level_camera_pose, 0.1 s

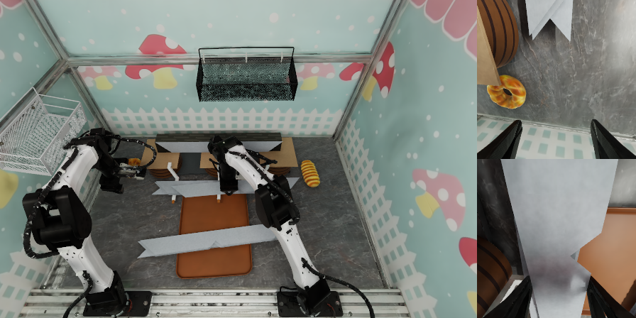R -38 827 523, -2 100 2, 10 2 -100, 59. L -441 765 508, 0 99 16, 1 16 -99, 78. Camera 894, 0 78 63, 100 0 0
R491707381498600502510502400059 L390691377500599516501516401078

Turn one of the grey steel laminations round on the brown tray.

R492708380501600499509499400054 L390691377500599515501515401078
